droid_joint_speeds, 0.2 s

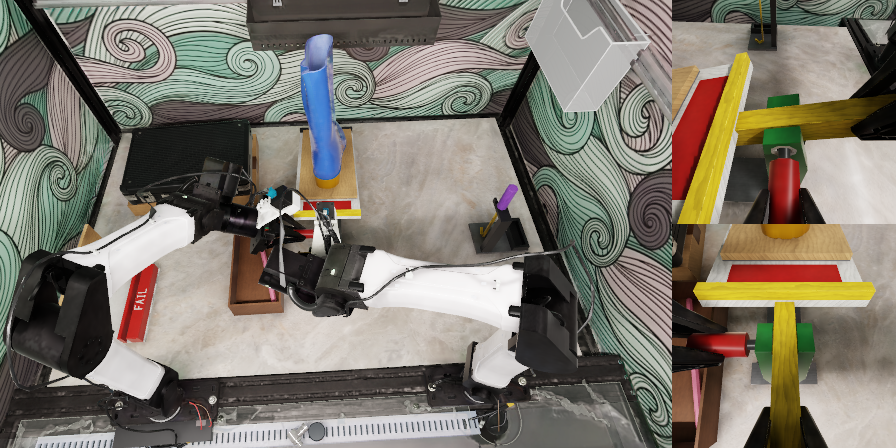R joints 70 92 73 -54 43 64, 222 -22 183, 72 -2 -69, -3 -100 0, 16. L joints -24 91 58 -23 54 48, 278 34 169, -1 -88 -47, -100 0 3, 18. Camera -124 -23 853, 52 -2 -85, -5 -100 -1

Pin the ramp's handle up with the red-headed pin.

[0.00, 0.00, 0.00, 0.00, 0.00, 0.00, 1.00, -0.03, 0.01, 0.00, 0.04, -0.02, -0.02, 1.00]
